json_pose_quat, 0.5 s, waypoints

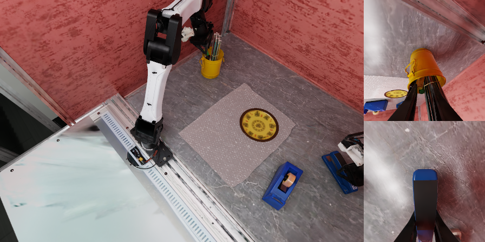R 438 -244 34, 11 23 -97, 89 -45 0, 26. L 432 448 138, 23 -18 -96, 92 37 15, 29. Camera -99 -10 738, 31 37 -87, 75 -66 -2
{"right": {"position": [0.438, -0.244, 0.034], "rotation": [0.070, -0.846, -0.517, -0.111], "gripper": 0.026}, "left": {"position": [0.432, 0.448, 0.138], "rotation": [0.147, 0.560, 0.815, -0.009], "gripper": 0.029}}

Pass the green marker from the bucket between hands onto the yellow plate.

{"right": {"position": [0.436, -0.245, 0.030], "rotation": [0.071, -0.847, -0.516, -0.104], "gripper": 0.000}, "left": {"position": [0.433, 0.439, 0.131], "rotation": [0.163, 0.559, 0.812, -0.025], "gripper": 0.028}}
